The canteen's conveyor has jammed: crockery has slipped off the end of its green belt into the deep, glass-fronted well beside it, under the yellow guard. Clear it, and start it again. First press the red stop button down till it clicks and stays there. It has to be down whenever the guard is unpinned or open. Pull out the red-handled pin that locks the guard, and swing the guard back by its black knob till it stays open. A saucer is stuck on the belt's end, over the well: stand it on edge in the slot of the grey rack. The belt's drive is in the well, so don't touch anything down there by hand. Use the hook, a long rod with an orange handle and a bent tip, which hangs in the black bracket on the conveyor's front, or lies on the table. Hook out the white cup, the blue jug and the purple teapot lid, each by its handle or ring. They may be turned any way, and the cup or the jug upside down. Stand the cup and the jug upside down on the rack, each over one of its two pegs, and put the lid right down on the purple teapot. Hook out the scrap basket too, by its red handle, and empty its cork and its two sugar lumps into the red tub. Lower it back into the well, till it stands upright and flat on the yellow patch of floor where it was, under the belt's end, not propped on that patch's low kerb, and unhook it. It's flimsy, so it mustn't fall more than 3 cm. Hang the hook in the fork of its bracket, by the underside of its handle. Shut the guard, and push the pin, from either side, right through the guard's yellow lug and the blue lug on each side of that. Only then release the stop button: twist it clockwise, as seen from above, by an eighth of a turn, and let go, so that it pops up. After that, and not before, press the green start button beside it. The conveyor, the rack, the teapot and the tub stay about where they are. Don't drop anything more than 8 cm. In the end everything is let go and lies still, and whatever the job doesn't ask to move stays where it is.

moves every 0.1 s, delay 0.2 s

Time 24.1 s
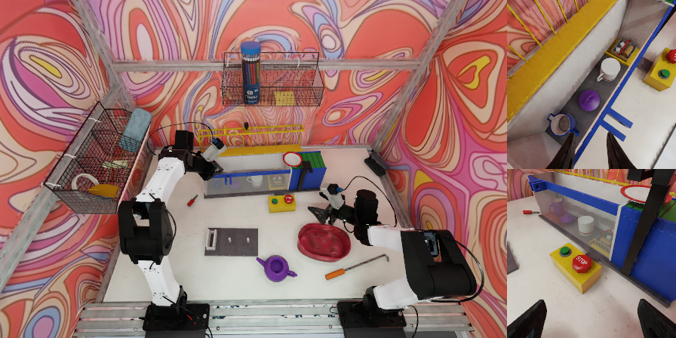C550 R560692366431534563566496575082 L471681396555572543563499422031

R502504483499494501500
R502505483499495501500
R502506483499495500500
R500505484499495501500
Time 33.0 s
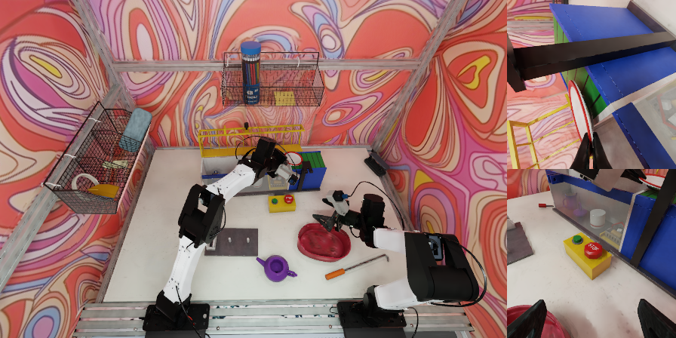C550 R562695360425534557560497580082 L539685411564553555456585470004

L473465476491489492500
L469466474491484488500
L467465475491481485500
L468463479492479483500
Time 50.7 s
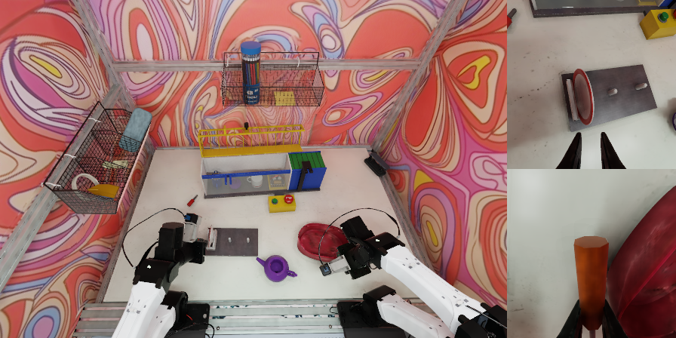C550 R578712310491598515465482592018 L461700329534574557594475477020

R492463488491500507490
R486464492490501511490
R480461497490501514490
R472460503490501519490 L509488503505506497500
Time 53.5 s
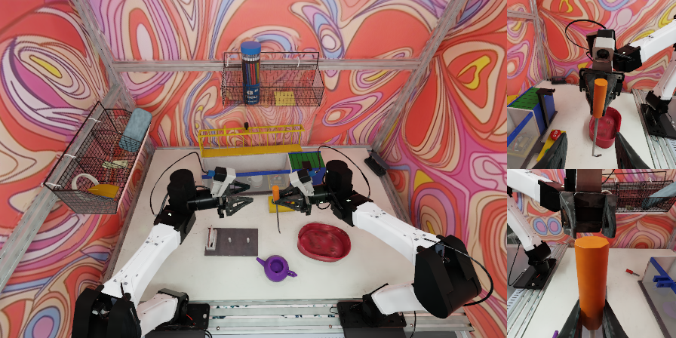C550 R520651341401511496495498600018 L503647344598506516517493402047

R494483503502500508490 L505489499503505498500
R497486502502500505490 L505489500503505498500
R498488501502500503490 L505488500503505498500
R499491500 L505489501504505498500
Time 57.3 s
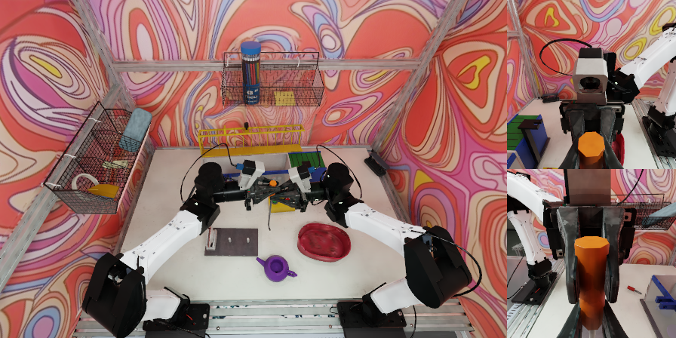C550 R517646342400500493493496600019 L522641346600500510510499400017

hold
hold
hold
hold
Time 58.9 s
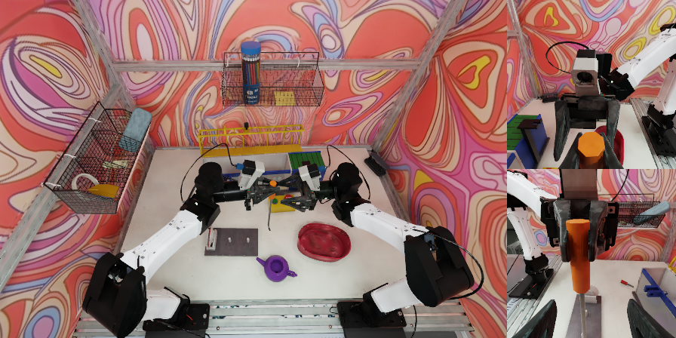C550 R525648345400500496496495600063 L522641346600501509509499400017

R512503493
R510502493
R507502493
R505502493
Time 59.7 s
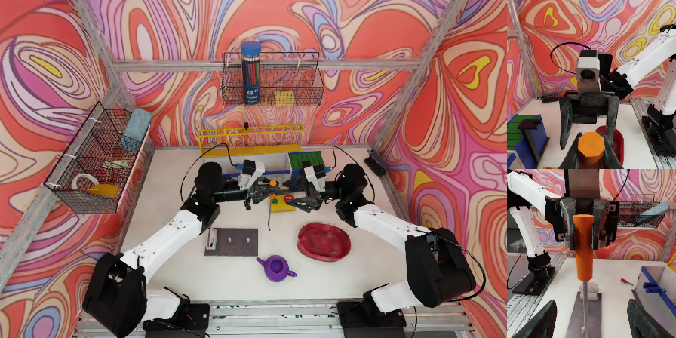C550 R528648345400500495495495600063 L522641346600501509509499400017

R502500498
hold
hold
hold
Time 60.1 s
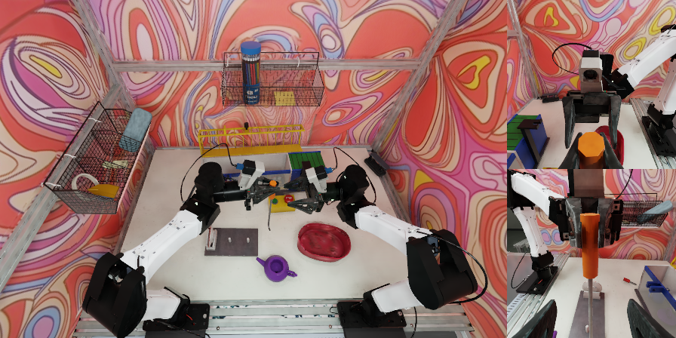C550 R529648343400500494494496600063 L522641346600501509509499400017

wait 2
R494506504499505499500 L492495512501498500490
R489512507498510498500 L485490524501497500490
R484518512498515497500 L479486535501496500490
R486515511498512497500 L486495526
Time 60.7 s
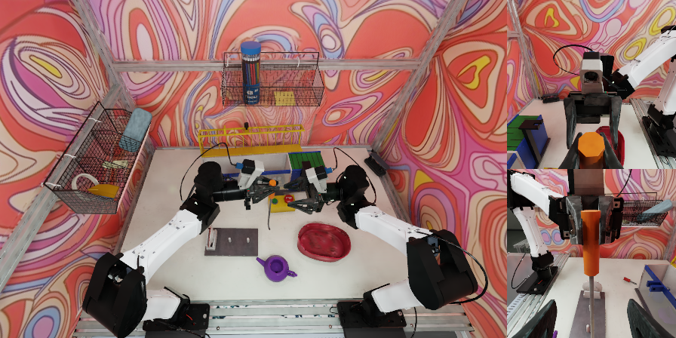C550 R529649343400500496496497600063 L521639347599500510510500401017

R486516514498514497500 L487500524498499502490
R486517516498516497500 L486501525498499502490
R483521516498518496500 L481496534499498502490
R482522518498519496505 L479495538499496502490
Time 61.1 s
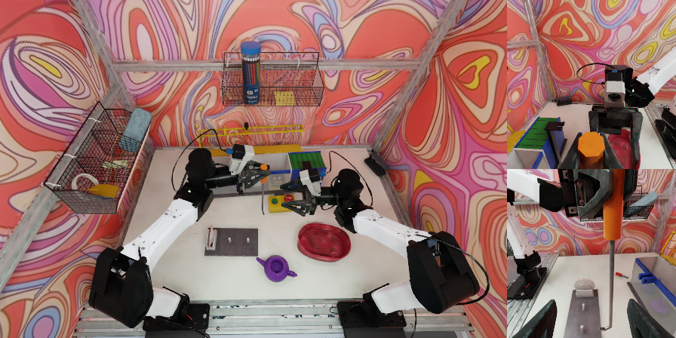C550 R525652345400502505505499600063 L516634356599498515515503401017

R482521520498521496505 L480497537499497502490
R483522522498521496500 L481499536499497502490
R483524523498522496500 L480500537499497502490
R484526524498522496500 L480501538499497502490
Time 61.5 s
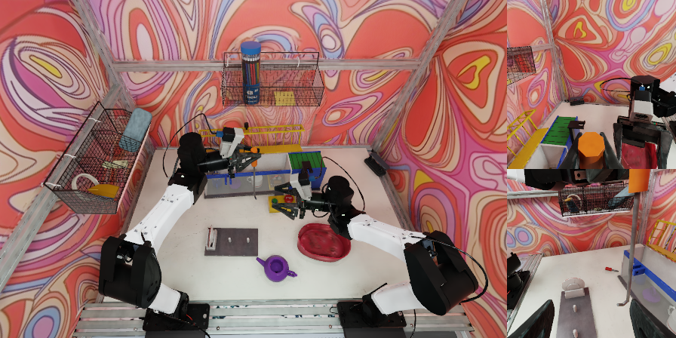C550 R520657348402506520520501598068 L509629368598498520520505402017

R484526523498522496500 L480500538499497502490
R484524523498522496500 L480501538499497502490
R485522523498522496500 L480501539498496502490
R485521523498522497500 L480502539498496502490
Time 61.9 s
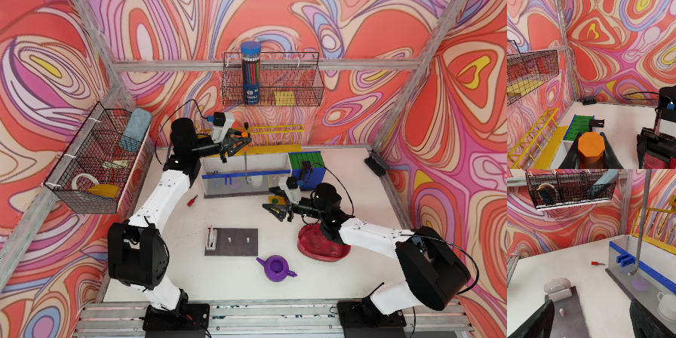C550 R513665352408511539539503592068 L502625382597498525525508404017

R485520524498522497506 L479503540498496502490
R485517524499522498506 L479505541498495502490
R484512525500522498500 L479507541498495502490
R483510526501523499500 L480518540497495502490
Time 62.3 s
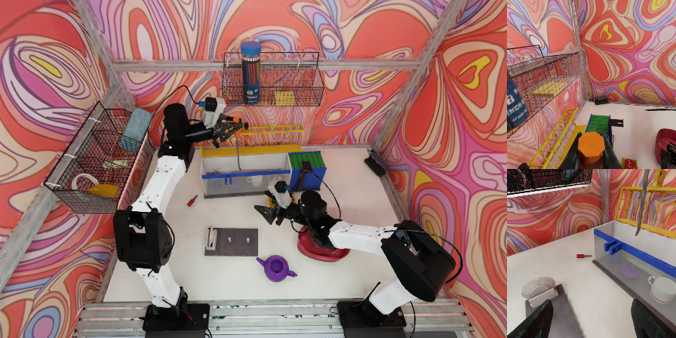C550 R507674356418519554555504583072 L495621395595498530530511405017

R481512526501524499500 L481529539497495502490
R485510522500521499500 L486532531496496501490
R485512522500522499500 L492542523496498501490
R485513523500523498500 L496546514
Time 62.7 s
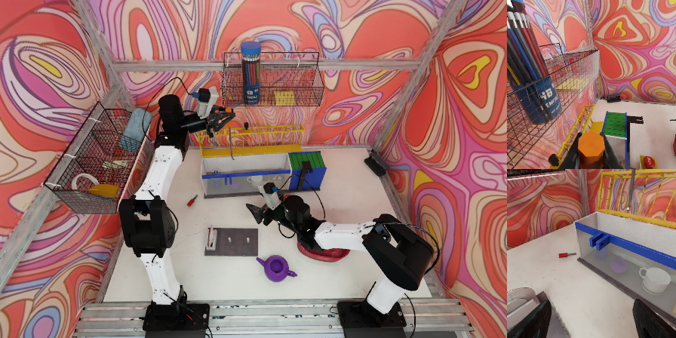C550 R501680362430524567570503572073 L488623406594499535535513407017

R485514520499521498500 L498542509
R486520518498521497505 L498550509
R487523518497523496505 L498553509
R488521517498521497500 L498550508
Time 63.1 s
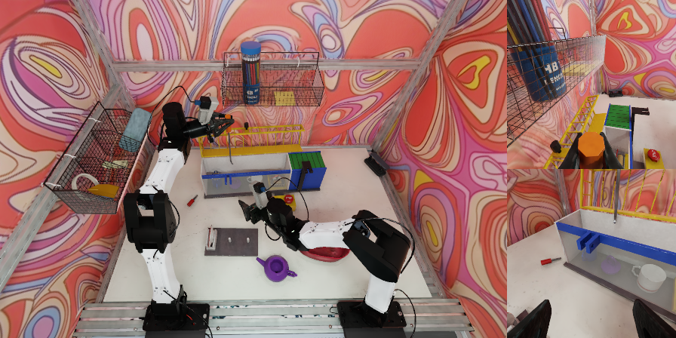C550 R496683367442525577580502559073 L487632410593500536536511407017

R487523515497521496500 L498538507
R490524514497521496500 L498524505
R489523514497520496500 L498514503
R494519509498515496500 L498514502
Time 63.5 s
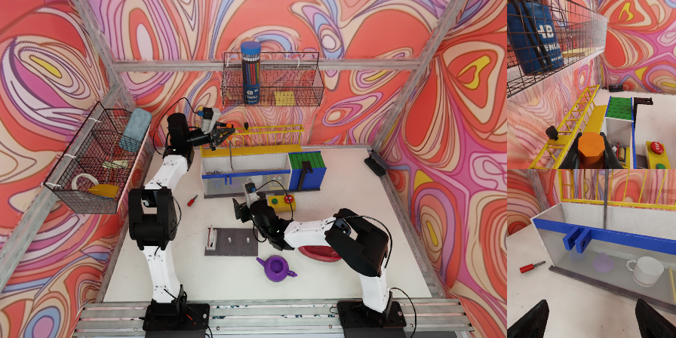C550 R490689372460529587591501542078 L487643411593501536536510407017

R496519507498513496500 L498515502
R496517506498512496500 L498515502
R493516505499511496500 L499512502
R492516503499509496500 L499508502
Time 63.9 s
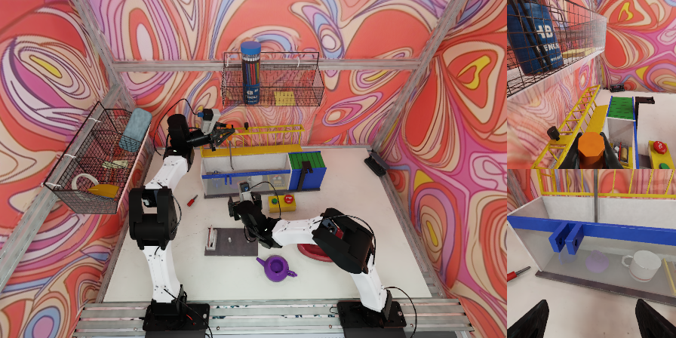C550 R488693376473532591596500529078 L487644412593500536536512407017

R494517502499509496500 L500504501
R494516503499508496500
R494516503499508497500
R494514501499507497500
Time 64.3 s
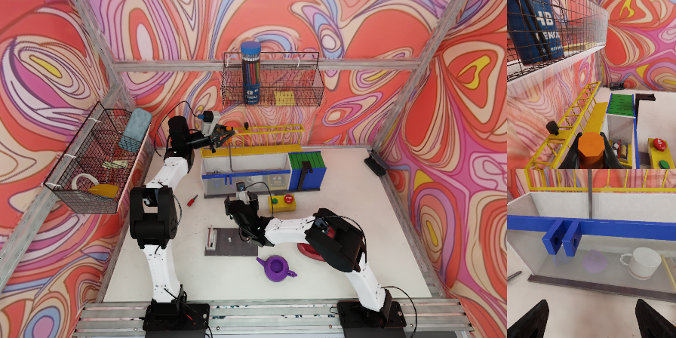C550 R486695378480533592598498521078 L487646412593501536536511407017

R496513499499505497500
R497511498500504497500
R497510498500503497500
R496509498501502498500
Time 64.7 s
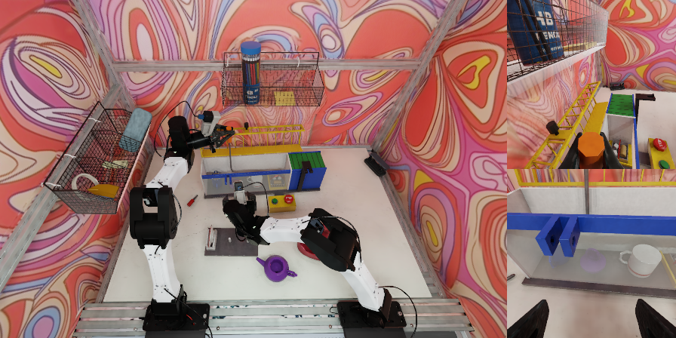C550 R485697380485534593599498517078 L487646412593501536536511407017

R495508498
R497507498
R498503499
hold
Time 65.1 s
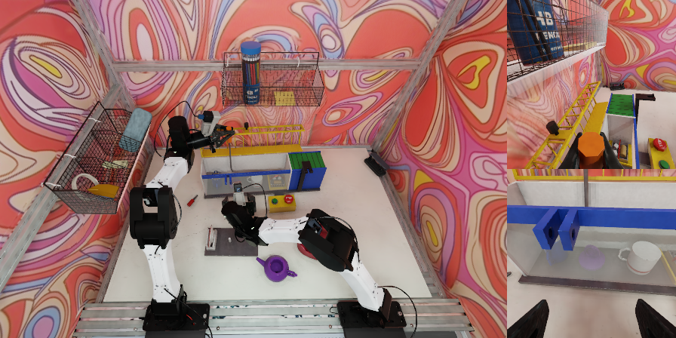C550 R484699379487535593599496515078 L487646412593501536536511407017

R499497502
R499498501
hold
hold
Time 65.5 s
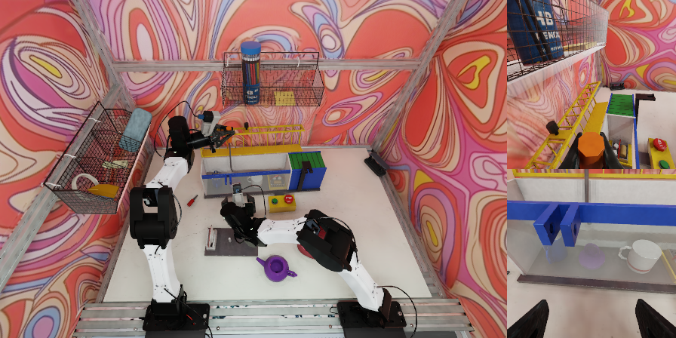C550 R484700379488535593599496515078 L487646412593501536536511407017

hold
L500509500
L500517500
L500516500
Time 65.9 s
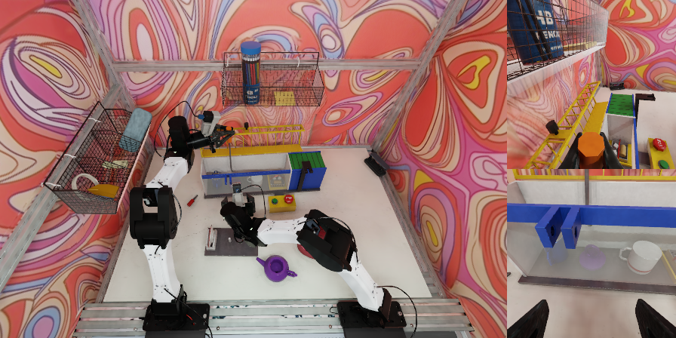C550 R484699379488534593599496514078 L487646412593501536536510407017

L500515501
L500512501503500500490
L500512501504500500490
L500508501503500500490
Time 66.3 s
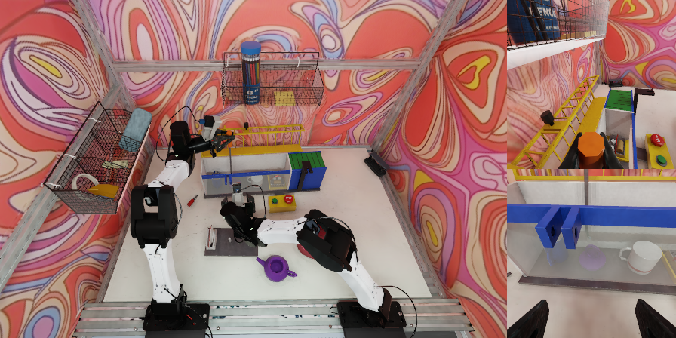C550 R484699379488534593599496514078 L487652412593502536536508407017

L500507502503500500490
L500506501503500500490
L500508501
L500510502
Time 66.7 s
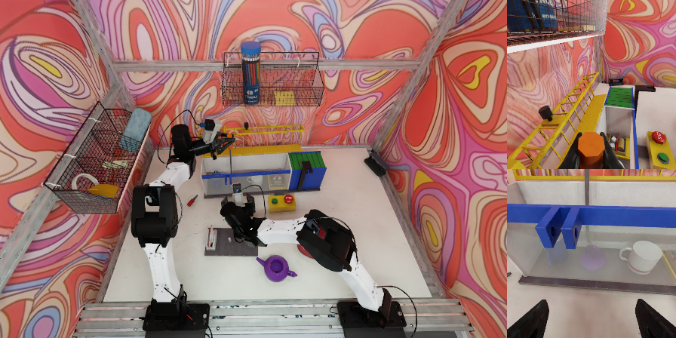C550 R484699379488534593599496514078 L487655412593502536536509407017

L500510502
L500507502
L500503501
hold
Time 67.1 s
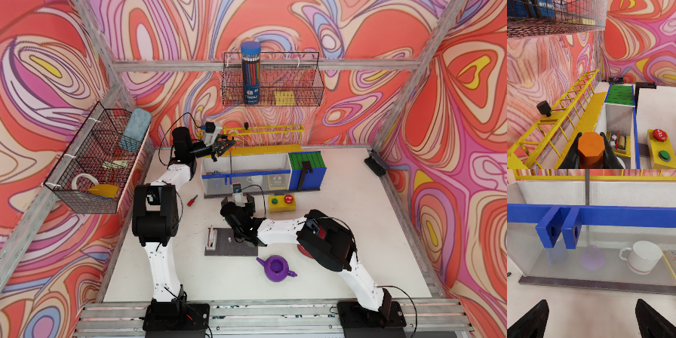C550 R484699379488534593599496514078 L487658412593502536536509407017

hold
hold
hold
hold
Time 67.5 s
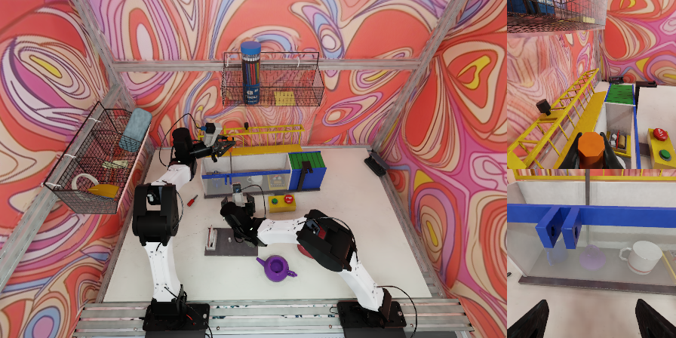C550 R484699379488534593599496514078 L487659412593502536536509407017

L500501501499500499490
L500501500496500498490
L500501500494500497490
L500501500493500497490
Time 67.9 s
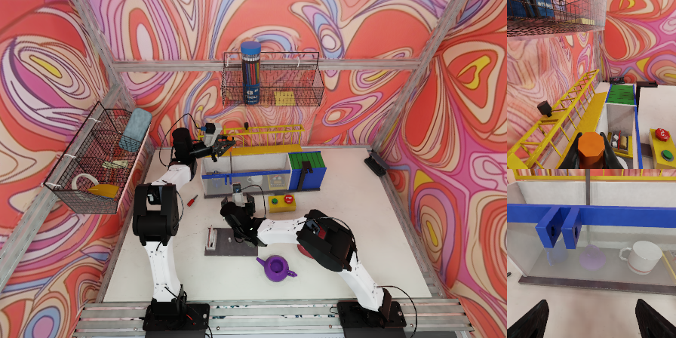C550 R484699379488534593599496514078 L487658412593501536536511407017

L500500500492500497490
L500500500492500496490
L500500500493500497490
L500500500495500498490
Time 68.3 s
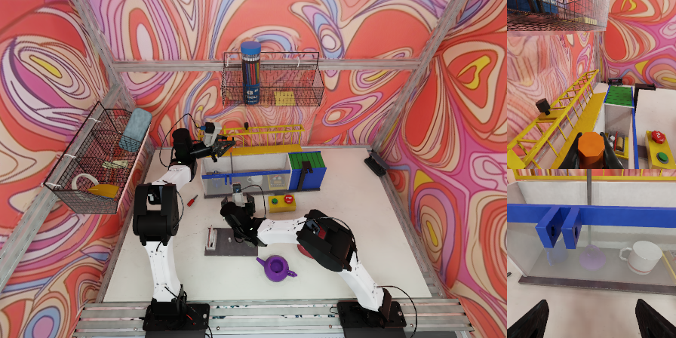C550 R484699379488534593599496515078 L487659412593500536536505407017

L500500500497500499490
hold
hold
hold
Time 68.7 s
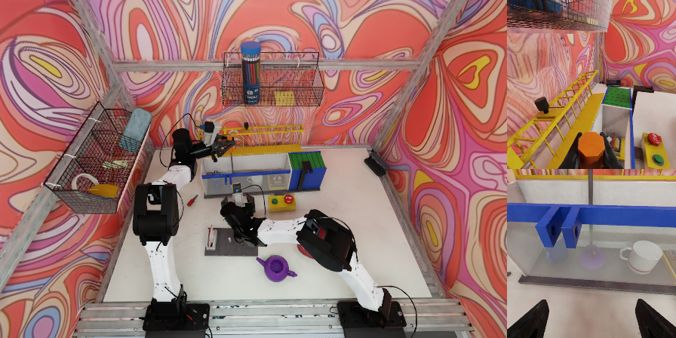C550 R484699379488534593599496515078 L487659412593500536536501407017

hold
hold
hold
R514496503498494498500 L500495500
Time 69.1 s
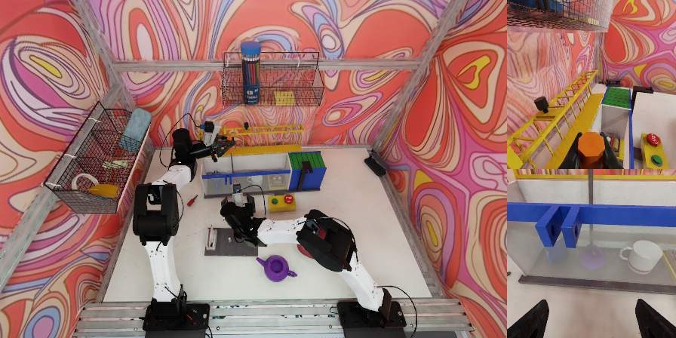C550 R484699379488534593599496515078 L487659412593500536536500407017

R527492507497487497500 L500489501
R526487506498487498500 L500488501
R527464511500484503500 L500479501
R523450507502480506500 L500471502
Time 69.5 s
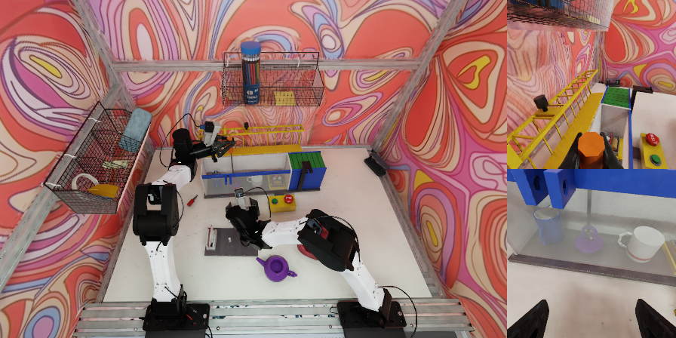C550 R489707377484541590597489522078 L487659412593501536536498407017

R515456501502482505500 L499471502
R514460492502483504500 L499467502
R513466482501482503500 L499464502
R519472475500482501500 L499461502
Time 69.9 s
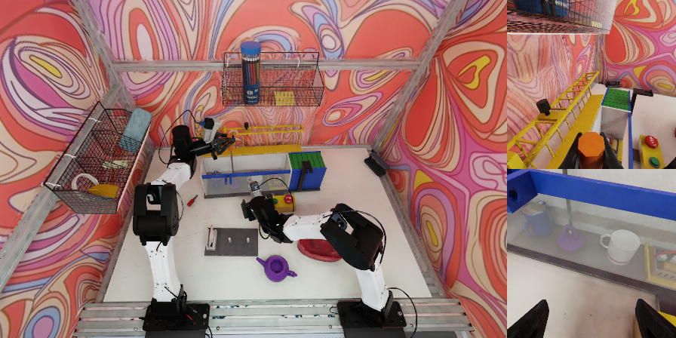C550 R500701379472544585593490535078 L487656413593501536536497407017

R519468473500482502500 L499453501503501498490
R521467474501483503500 L499448499503502497490
R522471469500483502500 L499444497503503496490
R522475466499482501500 L500443496503503495490
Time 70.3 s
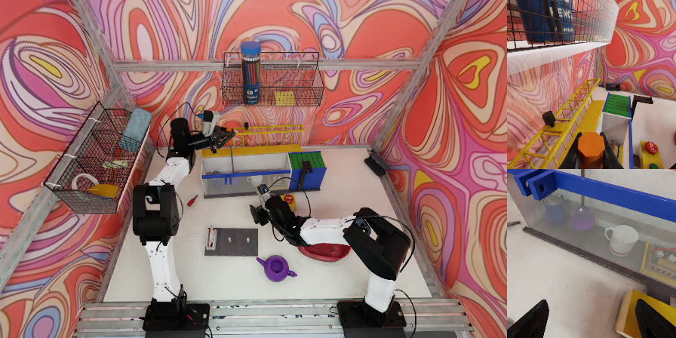C550 R507697370459548578586490551078 L487649414593501536536497407017

R523477466499482500500 L500445495502504495490
R524479465499482499500 L500448495502504495490
R525481463498483499500 L499448495502504495490
R524483462498482498500 L498451496501504494490
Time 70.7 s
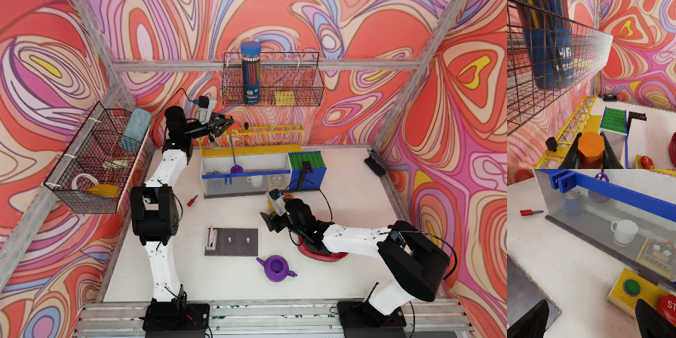C550 R516692359448549570577491564078 L487634414594496533533497406017

R524485461497483498500 L497452496501504494490
R523489458497484498500 L503460486501504496490
R521492455496484497500 L509468476501505497490
R521494453496485497500 L514473467502506498490
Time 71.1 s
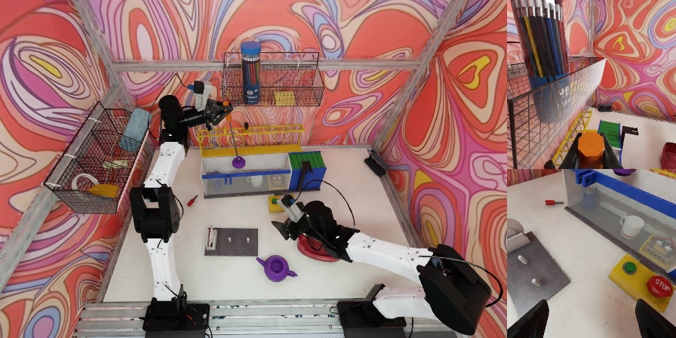C550 R525687348439551560566491574078 L487621413595490529529496404017

R520494453496487497500 L518473456503506499490
R519496452496488497500 L520468447506506500490
R519498451496489497500 L522465442509506501490
R513501465496492498500 L516466455510505501490
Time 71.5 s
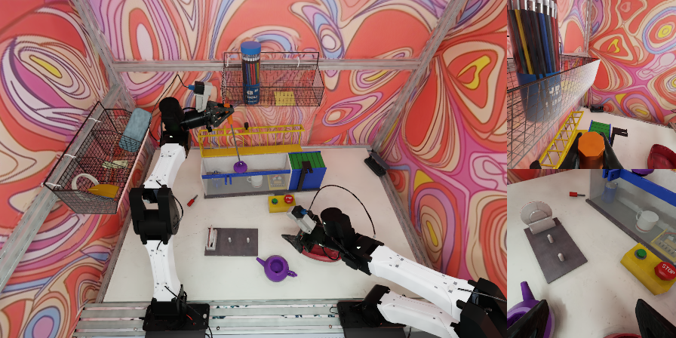C550 R531684334432553551556491583078 L489622409596491526525488404017

R513502463496492497500 L514473459509504501490
R513501460495491497500 L514482461508504501490
R517499452496490497500 L517488457506504501490
R513497464497492499500 L513483465508503501490
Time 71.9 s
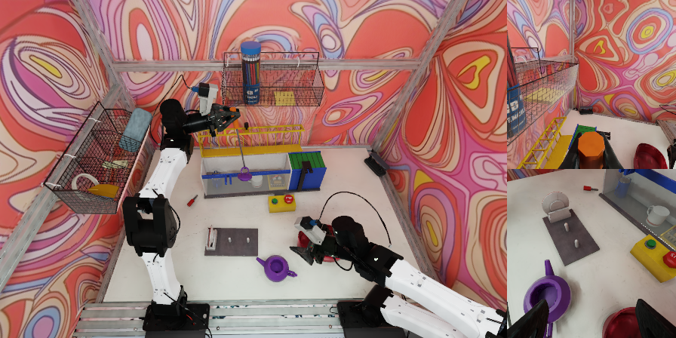C550 R536683324430555545550492586078 L494617397598491520519491402017

R514501463496492498500 L513481463509504500490
R515504461495492497500 L513483462509504500490
R517501453495491497500 L514489458507504501490
R514499464497493498500 L511486466508503501490
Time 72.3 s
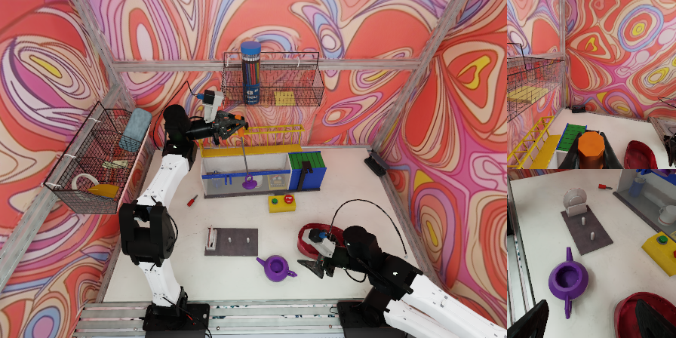C550 R539681313427556539543493590078 L498618389598492516515491402017

R510501480497497498500 L513485461508504501490
R507503494496501498500 L515488457508504501490
R504498498 L514492461506504500490
R503495499 L515492458507504500490
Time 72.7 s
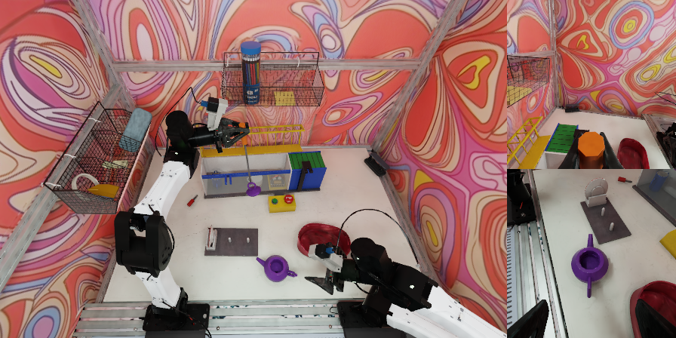C550 R542682303425558532535494594078 L502619380599493512511492401017

R502494499 L515493457506504500490
R501493499 L513493462507503500490
R500492499 L514491459507503500490
R499492500 L514493459507503500490
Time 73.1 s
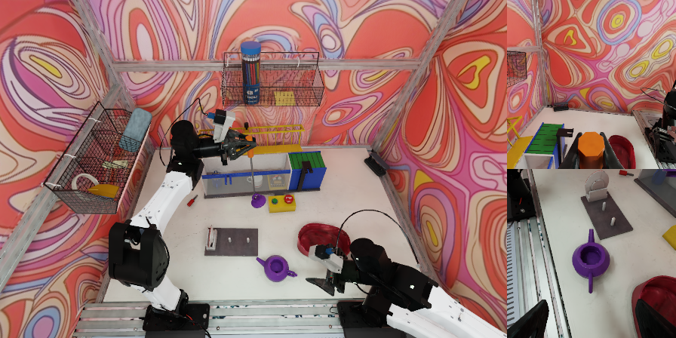C550 R543683302426560531535495594078 L507622369600494505505492400017

R499493500 L512494465506502500490
R499496500 L514495463506503500490
R500498500 L514496462506502500490
L511497467505501500490
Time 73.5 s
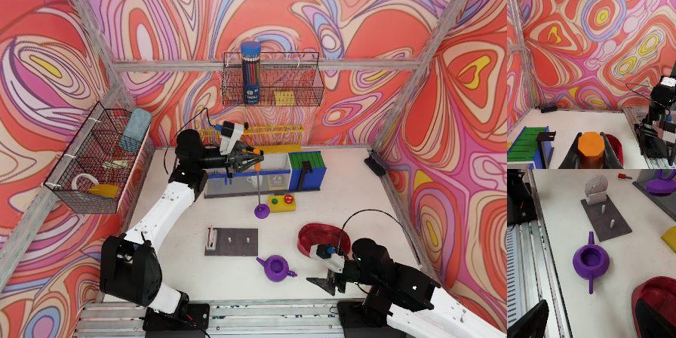C550 R543681302425558532536495593078 L512623358600495499499494400017

L513496463505502500490
L513497462505502500490
L511498468505501500490
L512499465505502500490
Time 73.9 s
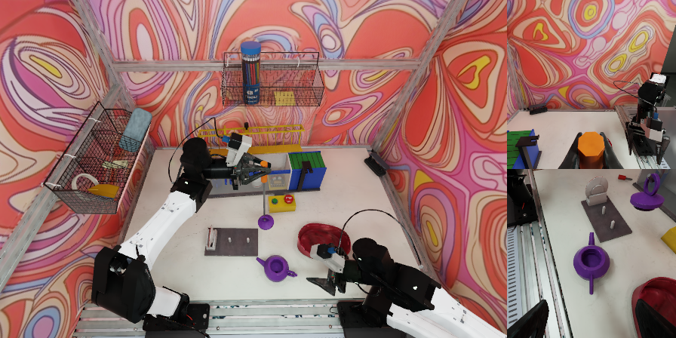C550 R543681302425558531535496593078 L516625348600496494494494400017

L513499464505502500490
L511499468505501500490
L512498464505502500490
L512498464505502500490
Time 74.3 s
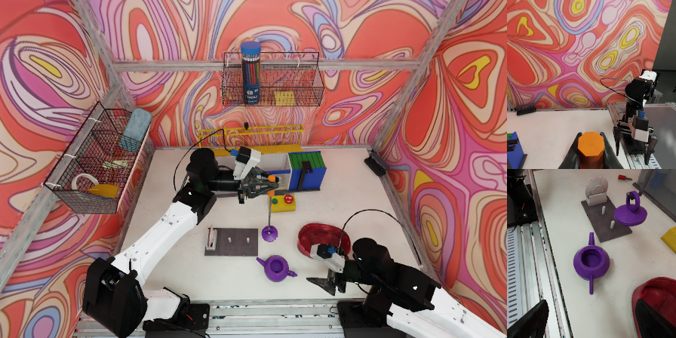C550 R543681302425558531536496593078 L520628339600498490490494401017

L509498469505501500490
L511499466505502500490
L510500467505501500490
L509500470505501499490
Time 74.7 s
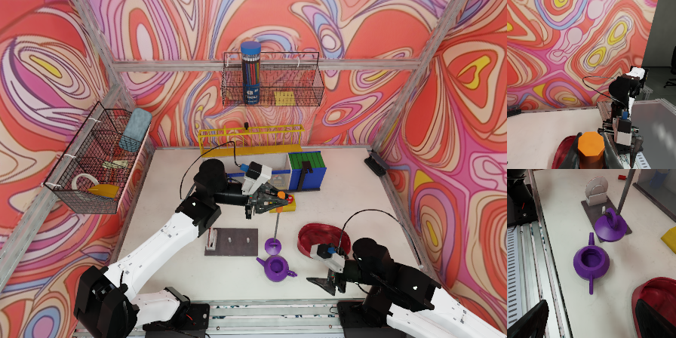C550 R543681302425558531535496593078 L526630327599500484484494401017

L506504475505501499490
L503506484505499498490
L502507487505499498490
L501500490506499497490
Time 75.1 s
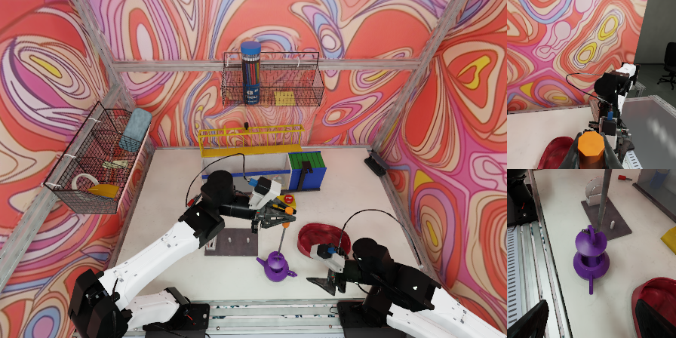C550 R543681302425558531535495593078 L530633318598502480480494402017

L499494491507499495490
L497492494508499494490
L497494495508499494490
L497493495507500495490
